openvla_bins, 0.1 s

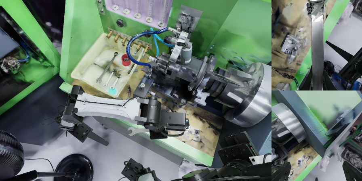R 286 166 367, 77 1 64, 32 87 -39, 95. L 105 165 669, 25 39 89, 3 91 -41, 19. Camera 853, 0 -41 -91

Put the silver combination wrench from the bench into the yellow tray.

128 128 128 128 128 128 255 110 117 124 128 126 117 0
